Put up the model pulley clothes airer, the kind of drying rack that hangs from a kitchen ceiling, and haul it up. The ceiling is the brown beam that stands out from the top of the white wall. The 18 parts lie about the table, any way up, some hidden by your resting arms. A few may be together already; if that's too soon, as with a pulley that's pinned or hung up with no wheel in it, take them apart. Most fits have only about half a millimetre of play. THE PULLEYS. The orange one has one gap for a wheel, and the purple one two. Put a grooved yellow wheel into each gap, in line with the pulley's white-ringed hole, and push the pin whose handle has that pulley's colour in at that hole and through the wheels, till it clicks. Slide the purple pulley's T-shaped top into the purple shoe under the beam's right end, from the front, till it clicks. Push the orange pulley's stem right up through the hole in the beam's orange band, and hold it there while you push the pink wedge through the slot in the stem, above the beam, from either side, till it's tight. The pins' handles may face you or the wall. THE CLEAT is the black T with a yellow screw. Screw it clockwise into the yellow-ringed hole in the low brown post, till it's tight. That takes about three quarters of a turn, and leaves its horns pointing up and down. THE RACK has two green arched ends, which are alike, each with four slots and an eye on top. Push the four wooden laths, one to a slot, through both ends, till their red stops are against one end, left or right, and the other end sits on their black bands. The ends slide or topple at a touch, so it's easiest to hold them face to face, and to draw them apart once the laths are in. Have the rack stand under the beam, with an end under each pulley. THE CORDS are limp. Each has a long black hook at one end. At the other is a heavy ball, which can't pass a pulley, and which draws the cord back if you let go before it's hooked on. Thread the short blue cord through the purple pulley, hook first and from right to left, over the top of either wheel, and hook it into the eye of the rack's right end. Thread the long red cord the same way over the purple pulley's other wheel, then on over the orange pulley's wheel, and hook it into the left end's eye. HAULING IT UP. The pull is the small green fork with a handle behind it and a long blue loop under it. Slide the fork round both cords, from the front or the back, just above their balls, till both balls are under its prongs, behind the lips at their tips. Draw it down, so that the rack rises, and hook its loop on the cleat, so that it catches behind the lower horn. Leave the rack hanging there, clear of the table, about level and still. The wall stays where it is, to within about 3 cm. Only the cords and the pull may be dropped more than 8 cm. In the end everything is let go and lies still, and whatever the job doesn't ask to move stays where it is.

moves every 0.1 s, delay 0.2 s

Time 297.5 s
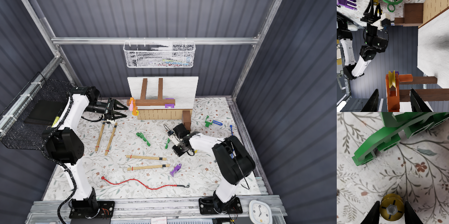C551 R516723352479595525577500564032 L451654372595530502499498600040

R498502501
R498502501
R498502501
hold
hold
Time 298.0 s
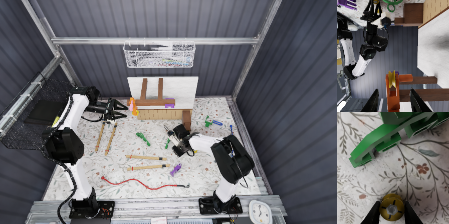C551 R516725353479594525577500564032 L451654372595530502499498600040

hold
hold
hold
hold
hold
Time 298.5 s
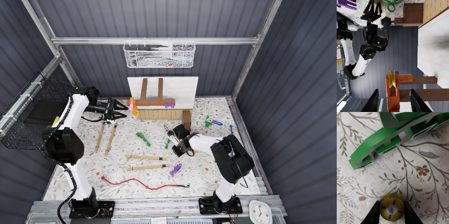C551 R516725353478594526577500564032 L451654372595530502499498600040

hold
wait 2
R501499499500500499517
R501500499500500499517
R501499499500500499516
hold
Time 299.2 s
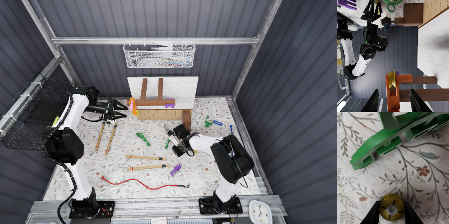C551 R515725353478594526577500564047 L451654372595530502499498600040

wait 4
R502499499
R503495498
R503491497
R505484496
R505477497
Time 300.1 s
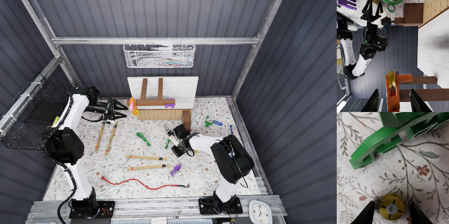C551 R516725352478594525577501564048 L451654372595530502499498600040

R505466497
R505459497503500502500
R522457493499508500485
R537458489495515499485
R554469482490524497492
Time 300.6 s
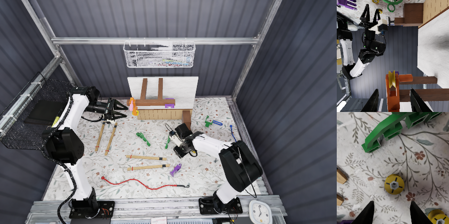C551 R519715348479595524577501564042 L451654372595530502499498600040

R561480476486530496500
R563490478483533495500
R563494482482534495500
R560494490482534496500
R556492498484534497500
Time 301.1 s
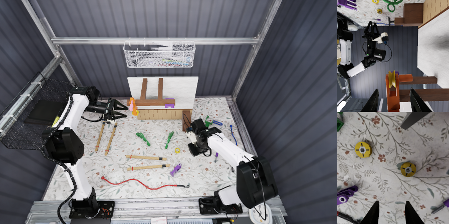C551 R540707341489598515593505536034 L451654372595530502499498600040

R553493507483534497500
R552496512482533498500
R550501516481533498500
R549506517482532499500
R534518508486524499500
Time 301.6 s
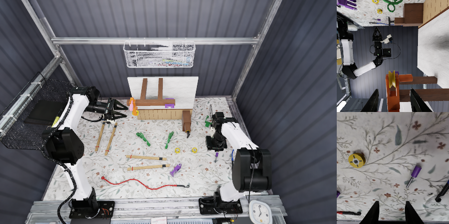C551 R565705345495600496599504484034 L451654372595530502499498600040

R521528500490516499500
R507529494494508499500
R501529496497504499500
R500520499
R501512502
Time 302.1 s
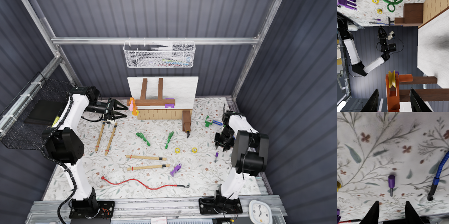C551 R575713346493599484593501464034 L451654372595530502499498600040

R501507504
R501506502
R501505500
R501505499
R500505499
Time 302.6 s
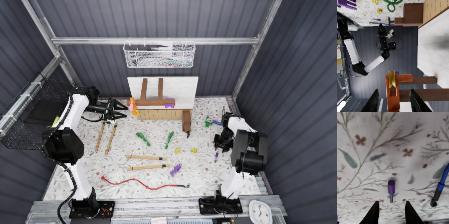C551 R575716347493599485593501463034 L451654372595530502499498600040

R500503499
R500502499
hold
hold
hold
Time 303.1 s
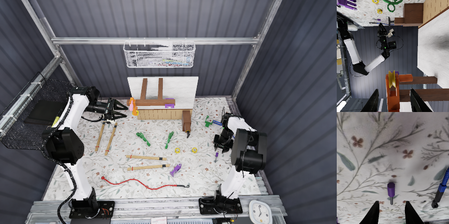C551 R575717347493599484592500462034 L451654372595530502499498600040

hold
R498504499
R497508498
R496512498499499500500
R497512499
R498510501
R499509501
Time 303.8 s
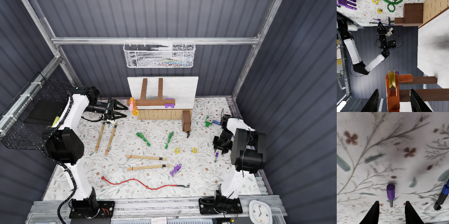C551 R574720345493598482593499462034 L451654372595530502499498600040

R499508502
R499509501
R499506501
R499505501
R499505502
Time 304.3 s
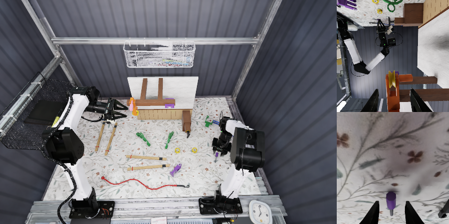C551 R574723345494598482593499462034 L451654372595530502499498600040

R499504502
R499502501
hold
hold
hold
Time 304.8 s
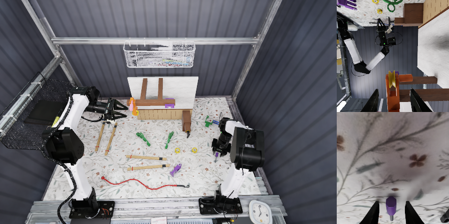C551 R574725345494598483593499462034 L451654372595530502499498600040

R499500501501499500466
R499500501501500501467
R500500500501500500487
R500500500500500500488
R500500500500500500488
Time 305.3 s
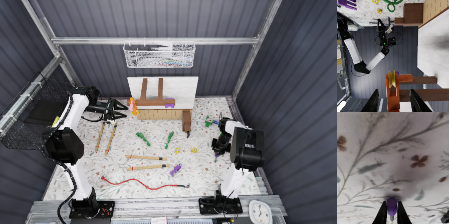C551 R573725345494598483593500462013 L451654372595530502499498600040

hold
R500486500
R500472500
R500466498500505501490
R501463499502511501490
R500464497502516501490
R499467495501518501490
R499473495501520501490
R499478496502521502490
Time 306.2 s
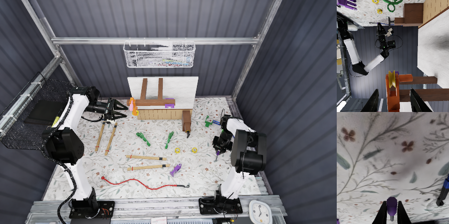C551 R573717344493598483589498455013 L451654372595530502499498600040

R498482496502522502490
R498484496502523502490
R497487495501523502490
R497490493501523502490
R497491492500523503490
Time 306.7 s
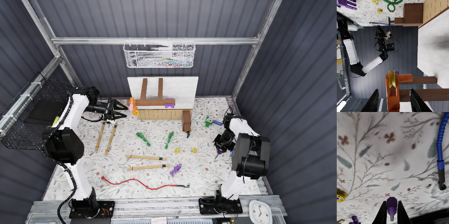C551 R573713343490599486576498435013 L451654372595530502499498600040

R497492492501523503490
R498491495502523502490
R497491495502523502490
R498491498503523502490
R498492498503523502490
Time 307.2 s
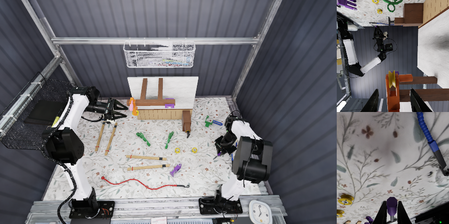C551 R573712340486598487555497416013 L451654372595530502499498600040

R499493499503523502490
R499493499503523501490
R499493500504524501490
R499493500504524501490
R499493500504524501490
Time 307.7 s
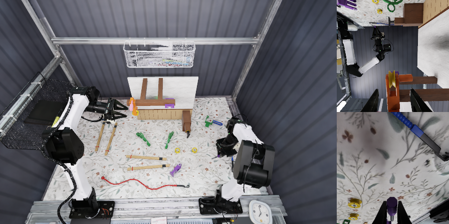C551 R572712338484598491531496405013 L451654372595530502499498600040

R500493501504523501490
R500493500504523501490
R500493500504523501490
R500493500504523501490
R499494501504523501490
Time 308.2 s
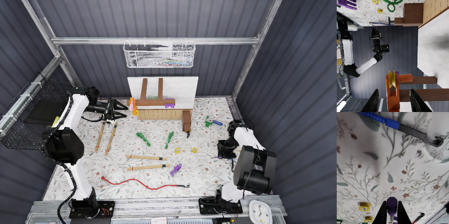C551 R572711336483598495507496400013 L451654372595530502499498600040

R500495501503523501490
R500495501503523501490
R501497501504523501490
R500499501504523501490
R500500501504523501490
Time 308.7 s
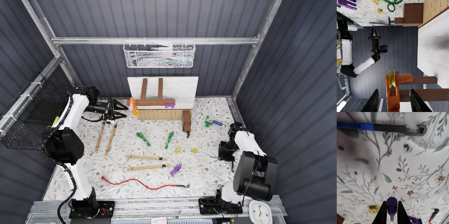C551 R572711334483599500481496402013 L451654372595530502499498600040

R501501502504523501490
R501509503504519501490
R502514504504515501490
R502517505505512501490
R502511508505509501490
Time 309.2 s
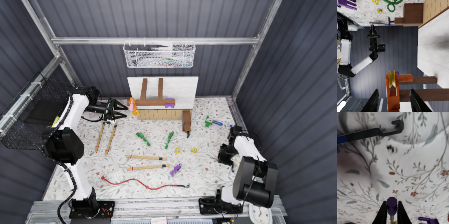C551 R571716332484599503457496410013 L451654372595530502499498600040

R502509510505506501490
R502508510505504501490
R502509508504502501490
R501508506503502501490
R502505507503501501490
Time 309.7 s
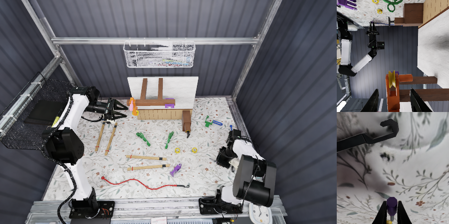C551 R572721332485599506451498413013 L451654372595530502499498600040

R502503506503501501490
R501503505503501501490
R501503504
R500503504
R501503504
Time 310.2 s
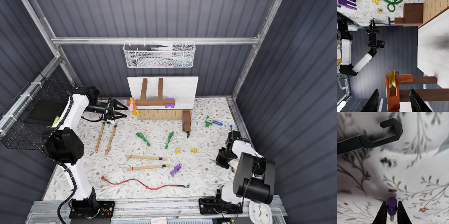C551 R572723333485599507451499413013 L451654372595530502499498600040

R501502504
R501501504
R501500504
R500499504
R500499503
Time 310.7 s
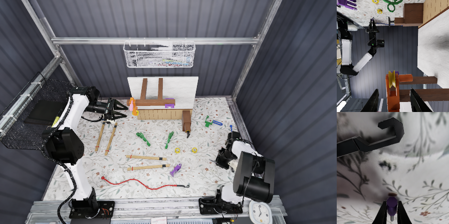C551 R572725333485599507451499413013 L451654372595530502499498600040

R500499503
R501499502
R500499502
hold
hold
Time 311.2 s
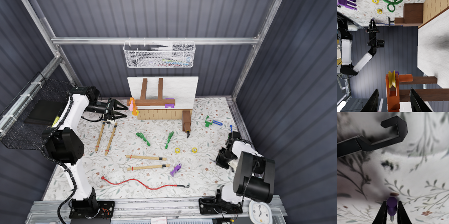C551 R572725333484598509450500413013 L451654372595530502499498600040

hold
hold
R500500500500500500517
R500500500500500500517
R500500500500500500514
hold
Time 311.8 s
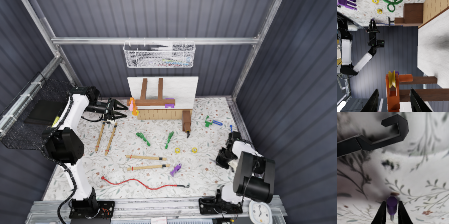C551 R572725334484598509450500413028 L451654372595530502499498600040

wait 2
R500499500 L502507494505503503500
L505515488510507506500
R501495499 L507524481516511510500
R502491499 L510527476522515512500
R503483498 L510528474527517514500
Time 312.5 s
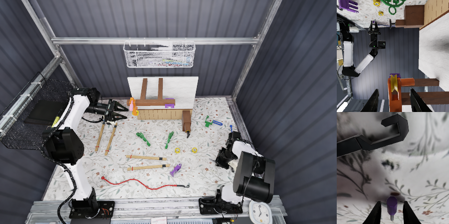C551 R572725334484598509450500413029 L452658370595532500501496600040

R504476499 L509529474529517515500
R506465500 L507531476530517515500
R506458498 L507532478531517515500
R504454497501488497500 L506533480531517515500
R501453496501478494500 L506534482531517516500
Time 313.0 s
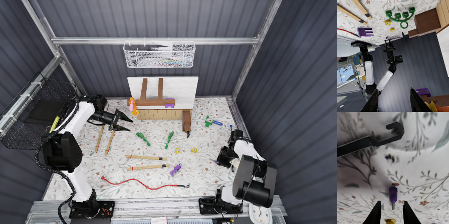C551 R573718334484598510449500414029 L456669359589545491523473593040

R497461496502469492500 L506533484531517516500
R495468495502464490500 L506533485531517516500
R495476495502461489500 L505533486531517515500
R496478498503460488500 L505533487532517515500
R498479502505460487500 L506533489532517515500
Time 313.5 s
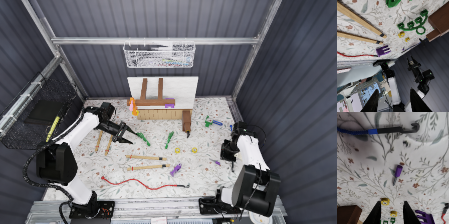C551 R572703335487599511479508403029 L460682346577563489551452571040

R498478504506460487500 L507533490532517515500
R499478505507462487500 L509532493532517515500
R500479506507464488500 L509531495532516515500
R502484504505475490500 L511527498533515514500
R503488503504484493500 L511525499534515513500
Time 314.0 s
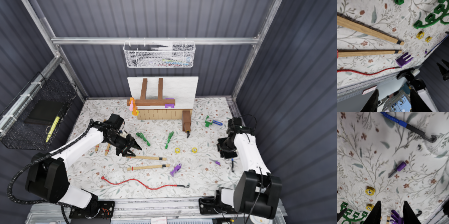C551 R569698336493599512526513404029 L464696334563577492573445541040

R504490502503492495500 L513520502535514511500
R504490503503495496500 L514517504536513510500
R504490503503497496500 L516512506537511508500
R504490504503498496500 L519507507538510506500
R503492504503498497500 L522501507539509503500
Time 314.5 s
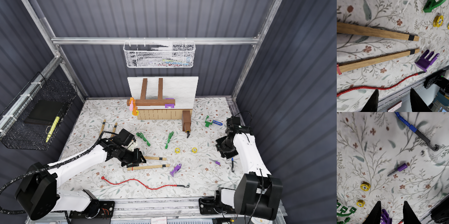C551 R569697335495599512538513409029 L469707324551586505586449505040

R502495502 L524495507540508500500
L527490507540507497500
L530486507540506495500
L532484507540506495500
L533483507539506495500
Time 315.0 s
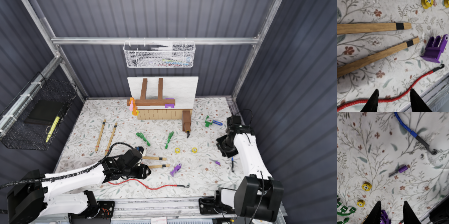C551 R570695336498599514540514410029 L475711317550583524586456474040

L535483510539506495500
L537485512538506495500
L537487511538506495500
L538485508538507494500
L536482505536506492500
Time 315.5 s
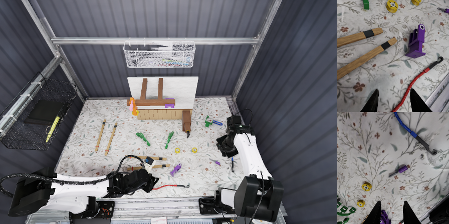C551 R570695336498599514540514410029 L487714311556570544578475442040

L535480504535505491500
L531482508529502490500
L528485512525499490500
L523488519518497490500
L522489522513496490500
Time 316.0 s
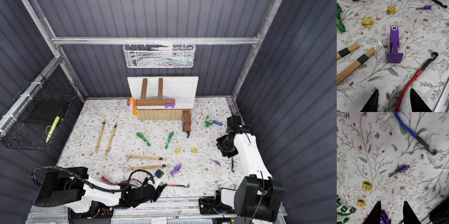C551 R570695336498599514540514410029 L496718308562557554569495427040

L518484519509496489500
L515479516508496489500
L512477512507496489500
L510480510506496491500
L508482510505496492500
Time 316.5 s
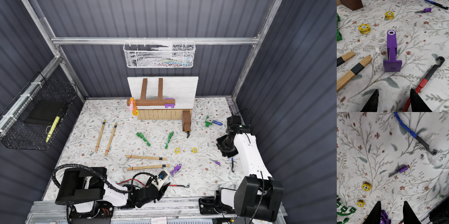C551 R570695336498599514540514410029 L500720311564551558568499426040

L507484510505496493500
L506486509505496494500
L505489506504497495500
L503492504502498496500
L502495502
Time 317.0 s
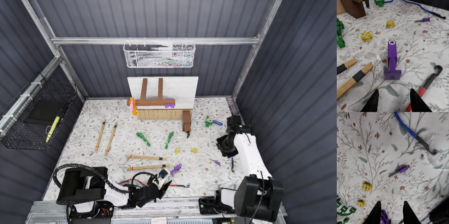C551 R570695336498599514540514410029 L502717313565545562570499428040

L501498500
hold
hold
hold
hold
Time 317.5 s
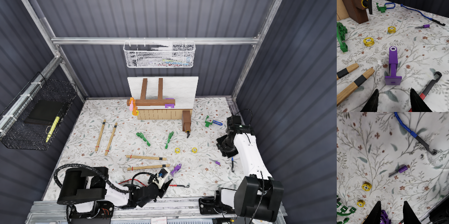C551 R570695336498599514540514410029 L503715313565542563570498429040

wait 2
L502503503500500501500
L505506506501500502500
L508507509
L510506508
L509503506
L509501504
L509501504
L510502504
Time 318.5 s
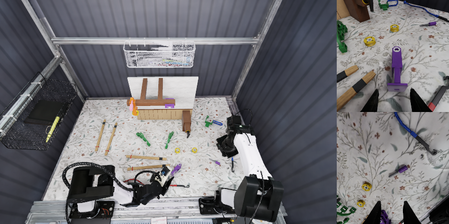C551 R570695336498599514540514410029 L505718317563543565572500430040

L508501502
L507501501
L506501500
L506501500
L504500499
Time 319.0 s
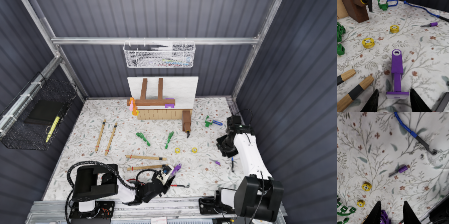C551 R570695336498599514540514410029 L507719319563543565572500430040

L503499499
L503499499
L503499499
L503499498
L502500498
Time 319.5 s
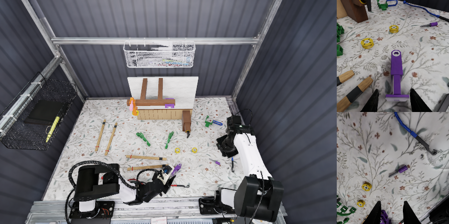C551 R570695336498599514540514410029 L507719319564543564571500430040

hold
hold
hold
L500500500500500500495
L500500500500500500495
L500500500500500500495
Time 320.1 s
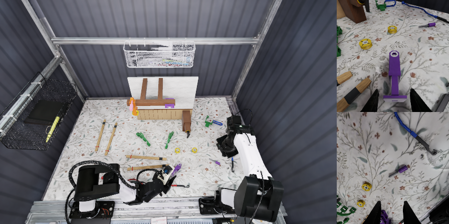C551 R570695336498599514540514410029 L508719319564543563570499429040

L500500500500500500495
L500500500500500500495
L500500500500500500495
L500500500500500500495
L500500500500500500495
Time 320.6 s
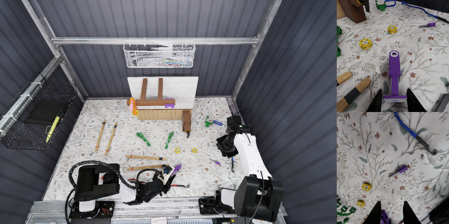C551 R570695336498599514540514410029 L508719319564543563570499429030

L500500500500500500495
L500500500500500500495
L500500500500500500509
hold
L500499500
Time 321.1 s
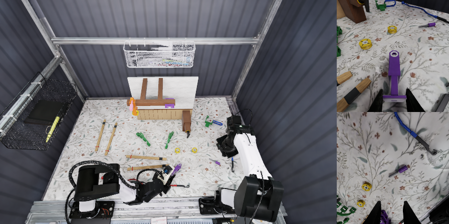C551 R570695336498599514540514410029 L508719319564543563570499429028

hold
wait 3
R488505507498498500524
R476510514497496499524
R458518525494493499512
R450524534492493497500
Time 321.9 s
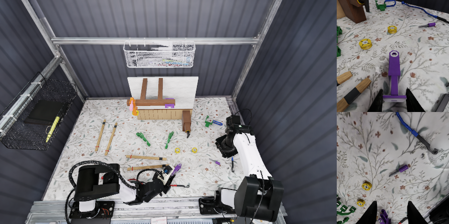C551 R568695337497599513542513410046 L508719319564543563570499429029

R448528540493493496500
R449530541494494496500
R462535532497497496500
R474539522498499496500
R490537511499502496500
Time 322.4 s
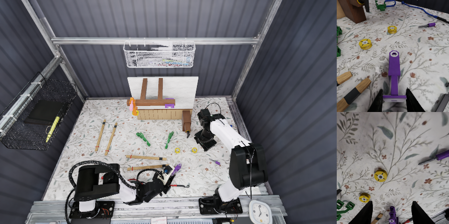C551 R544706350497600501558502419052 L508719319564543563570499429029

R498534507500502497500
R504525503500502497500
R505519499499502497500
R505514498499501497500
R506513497498501496500
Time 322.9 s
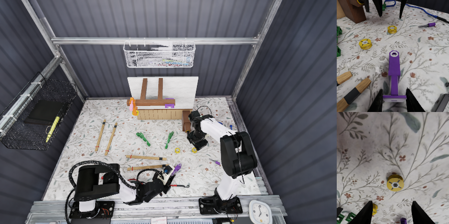C551 R540714354497600501558503418052 L508719319564543563570499429029

R506513495497501496500
R507512494497501496500
R506511494497501497500
R504506496
R502503499
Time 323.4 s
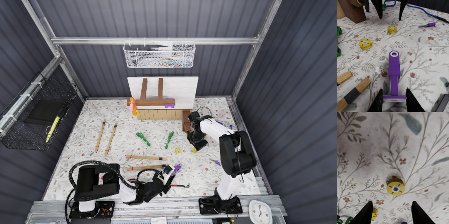C551 R541716353499600500557501418052 L508719319564543563570499429029

hold
hold
hold
hold
R500504499
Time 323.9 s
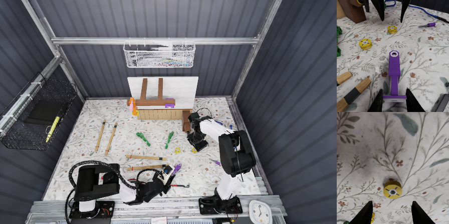C551 R541717353500600500557500418052 L508719319564543563570499429029

R500508499
R499512500
R499512501
R499510502501500500500
R499508503
R499508503
R499508503
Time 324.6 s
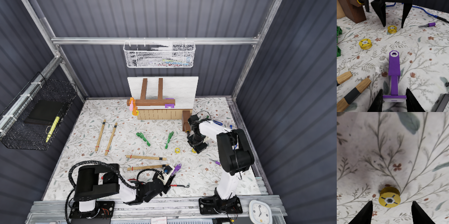C551 R541722352500600499557499418052 L508719319564543563570500429029

R499508502
R499507502
R499504502
R499501502
R499500502
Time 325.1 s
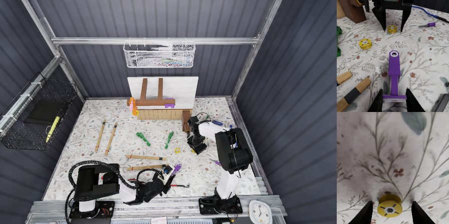C551 R541725353500600499557499418052 L508719319564543563570500429029

R499500502
R499500502
R499500502
hold
hold
R499500501
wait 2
R499500501501500500460
R499500501501500500460
R500500499500499500467
R500500497499499500469
